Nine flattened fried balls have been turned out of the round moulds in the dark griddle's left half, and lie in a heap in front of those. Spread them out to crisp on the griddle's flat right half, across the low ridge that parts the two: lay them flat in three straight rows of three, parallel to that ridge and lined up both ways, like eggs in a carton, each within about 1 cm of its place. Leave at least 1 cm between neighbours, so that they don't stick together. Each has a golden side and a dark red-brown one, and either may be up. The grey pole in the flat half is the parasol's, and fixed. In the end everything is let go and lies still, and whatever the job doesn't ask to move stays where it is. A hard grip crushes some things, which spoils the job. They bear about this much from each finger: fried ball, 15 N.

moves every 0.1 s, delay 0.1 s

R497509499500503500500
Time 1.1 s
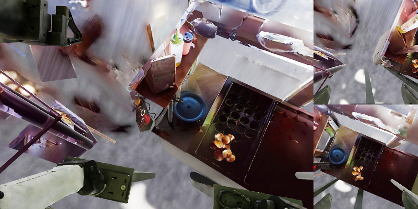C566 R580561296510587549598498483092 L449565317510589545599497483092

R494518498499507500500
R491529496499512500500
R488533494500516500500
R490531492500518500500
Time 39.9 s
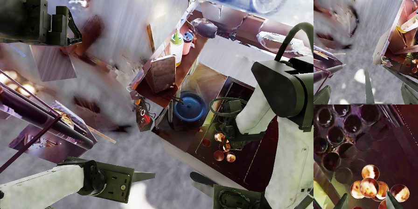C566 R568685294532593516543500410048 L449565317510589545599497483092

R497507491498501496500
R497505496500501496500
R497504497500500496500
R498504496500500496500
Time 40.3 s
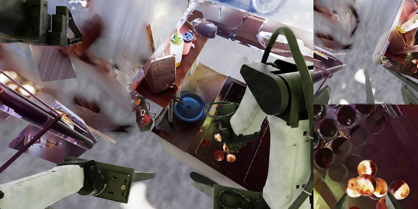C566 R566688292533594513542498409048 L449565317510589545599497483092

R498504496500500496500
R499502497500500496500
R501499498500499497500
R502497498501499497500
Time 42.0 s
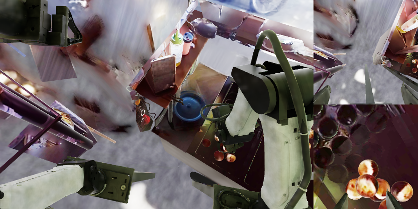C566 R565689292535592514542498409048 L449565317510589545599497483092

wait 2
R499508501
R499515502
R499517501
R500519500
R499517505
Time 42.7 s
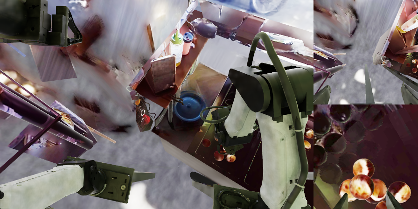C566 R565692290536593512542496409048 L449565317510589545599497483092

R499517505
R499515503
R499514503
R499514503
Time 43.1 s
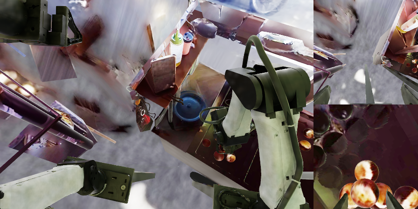C566 R565696291536593513542497409048 L449565317510589545599497483092

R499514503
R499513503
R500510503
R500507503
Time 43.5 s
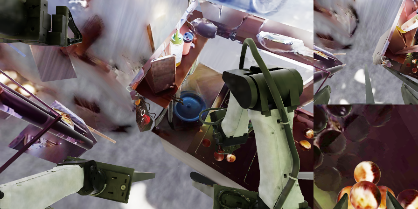C566 R565699291536593513542497409048 L449565317510589545599497483092

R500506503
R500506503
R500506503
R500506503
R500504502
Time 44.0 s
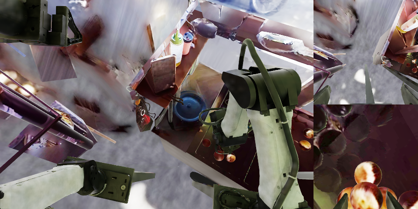C566 R565700291535593513542497409048 L449565317510589545599497483092

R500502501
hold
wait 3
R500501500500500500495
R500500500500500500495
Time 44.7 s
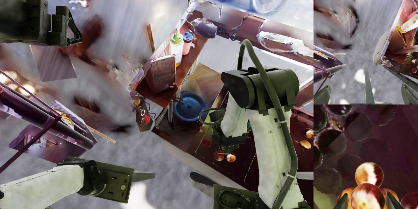C566 R565700292535593514542497409047 L449565317510589545599497483092

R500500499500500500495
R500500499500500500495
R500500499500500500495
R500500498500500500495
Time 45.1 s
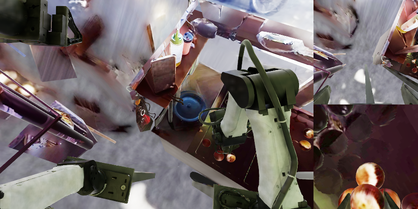C566 R565700292535592514542498409039 L449565317510589545599497483092

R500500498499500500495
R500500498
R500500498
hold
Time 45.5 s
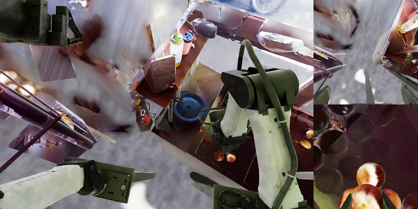C566 R565700292535592514542498409035 L449565317510589545599497483092

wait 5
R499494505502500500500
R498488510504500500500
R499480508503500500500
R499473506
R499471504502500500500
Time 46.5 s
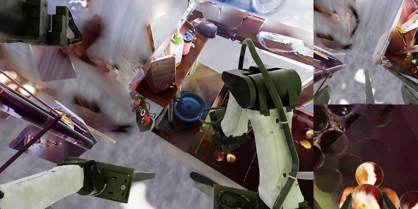C566 R565698292535593514542497409035 L449565317510589545599497483092

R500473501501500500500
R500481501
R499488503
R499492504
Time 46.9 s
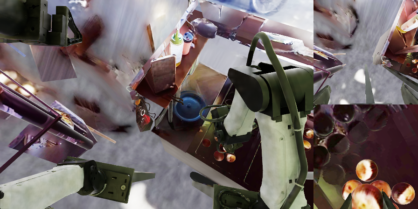C566 R565692291536593513542496409035 L449565317510589545599497483092

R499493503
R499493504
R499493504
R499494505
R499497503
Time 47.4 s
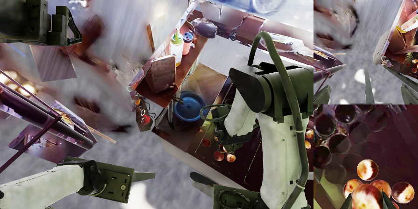C566 R565691292535593514542497409035 L449565317510589545599497483092

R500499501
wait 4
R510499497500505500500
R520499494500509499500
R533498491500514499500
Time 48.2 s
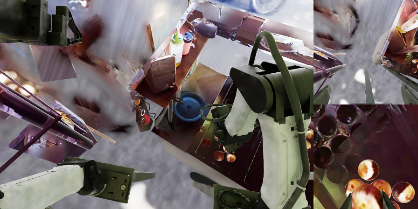C566 R565691292536592513541498409035 L449565317510589545599497483092

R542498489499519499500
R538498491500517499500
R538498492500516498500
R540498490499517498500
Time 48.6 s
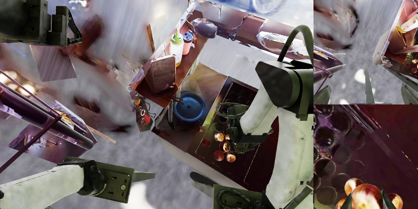C566 R577690288537593506523497403035 L449565317510589545599497483092

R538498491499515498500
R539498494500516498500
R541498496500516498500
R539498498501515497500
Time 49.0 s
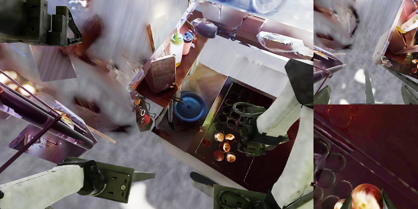C566 R589690282538592496504494400035 L449565317510589545599497483092

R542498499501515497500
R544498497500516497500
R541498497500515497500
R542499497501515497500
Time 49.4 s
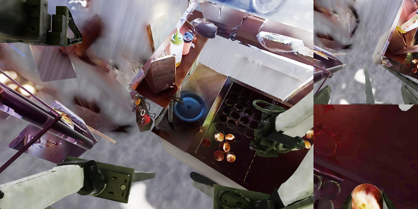C566 R601690279537592487485492401035 L449565317510589545599497483092

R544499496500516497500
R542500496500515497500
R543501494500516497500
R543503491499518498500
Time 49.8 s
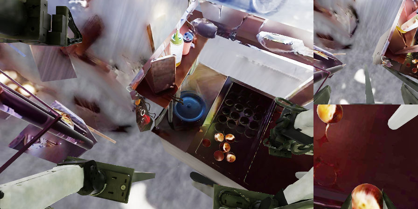C566 R613689278536591481469492405035 L449565317510589545599497483092

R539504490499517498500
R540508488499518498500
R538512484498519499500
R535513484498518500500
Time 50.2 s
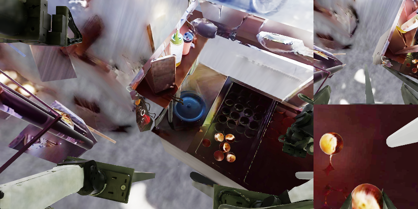C566 R627688276533591475453493412035 L449565317510589545599497483092

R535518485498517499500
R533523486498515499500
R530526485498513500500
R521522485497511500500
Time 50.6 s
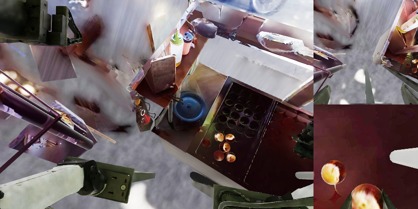C566 R638691273529591469439493421035 L449565317510589545599497483092

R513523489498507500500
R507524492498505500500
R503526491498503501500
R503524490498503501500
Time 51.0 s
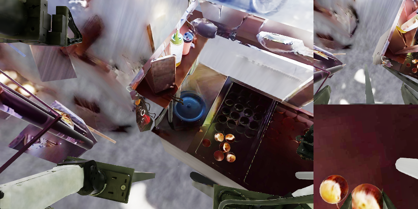C566 R642696272527590467435492425035 L449565317510589545599497483092

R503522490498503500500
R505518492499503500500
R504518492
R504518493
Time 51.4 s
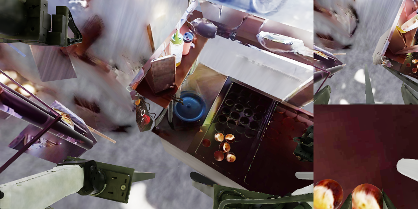C566 R642699271526590466434490425035 L449565317510589545599497483092

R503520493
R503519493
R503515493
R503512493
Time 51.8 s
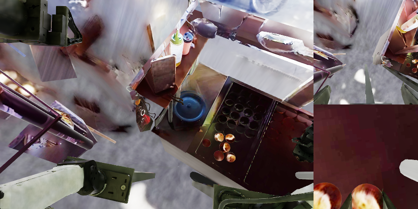C566 R642702271525590465434490425035 L449565317510589545599497483092

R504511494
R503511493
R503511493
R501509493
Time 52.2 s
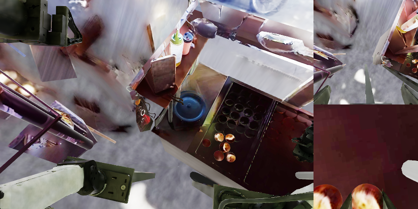C566 R643703271526590466434491426035 L449565317510589545599497483092

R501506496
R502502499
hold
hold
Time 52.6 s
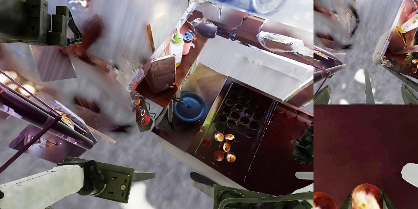C566 R643705269525590465433490427035 L449565317510589545599497483092

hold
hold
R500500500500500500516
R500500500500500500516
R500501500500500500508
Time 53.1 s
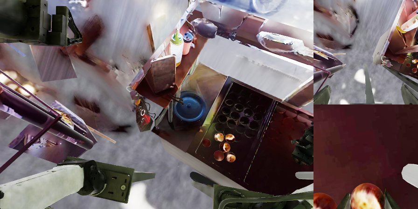C566 R643705269525590465433490427046 L449565317510589545599497483092

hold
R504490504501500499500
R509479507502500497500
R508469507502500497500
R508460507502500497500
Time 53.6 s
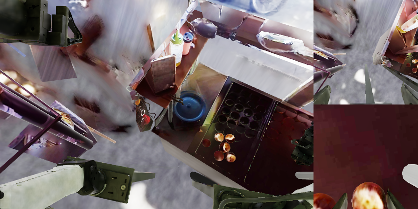C566 R643704269526590465433490427050 L449565317510589545599497483092

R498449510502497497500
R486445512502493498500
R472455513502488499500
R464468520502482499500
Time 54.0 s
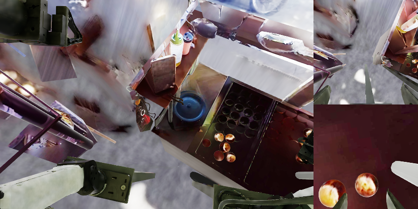C566 R642692270528590467434493426050 L449565317510589545599497483092

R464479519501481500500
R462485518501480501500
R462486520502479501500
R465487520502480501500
